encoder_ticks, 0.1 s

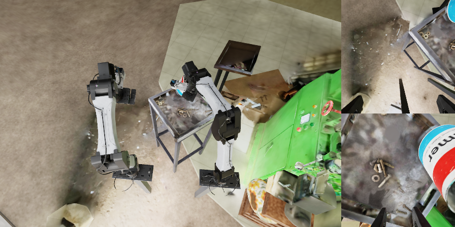R joints 26 115 110 -71 1 -44, 397 -37 163, 24 10 -97, 91 -36 19, 34. L joints 13 76 97 -85 7 12, 268 271 302, 47 -1 -88, -1 -100 1, 95. Camera -191 20 988, 50 3 -87, 8 -100 1
2344,3353,3305,1240,2060,1553,34,2201,2910,3153,1086,2130,2183,95

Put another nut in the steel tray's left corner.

2358,3372,3273,1224,2053,1519,34,2201,2910,3153,1086,2130,2183,95
